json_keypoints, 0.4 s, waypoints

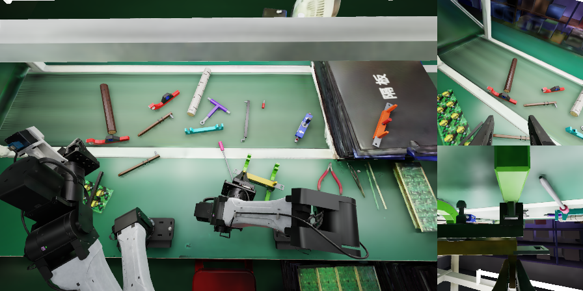R 177 -70 88, 83 -29 -48, 34 94 1, 8. L 185 374 324, 80 45 -40, 53 -84 13, 39. Camera 3 5 773, 38 2 -92, 1 -100 -2
{"right": {"points": [77.4, -35.0, 146.0, 171.8, -83.0, 87.8, 181.3, -56.3, 88.1]}, "left": {"points": [88.5, 319.8, 371.7, 200.2, 348.9, 327.7, 168.9, 398.2, 320.2]}}

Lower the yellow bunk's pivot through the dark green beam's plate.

{"right": {"points": [71.4, -37.8, 152.3, 162.1, -96.2, 95.3, 177.2, -55.8, 94.4]}, "left": {"points": [88.5, 319.7, 371.7, 200.4, 348.8, 327.9, 168.8, 398.4, 320.3]}}
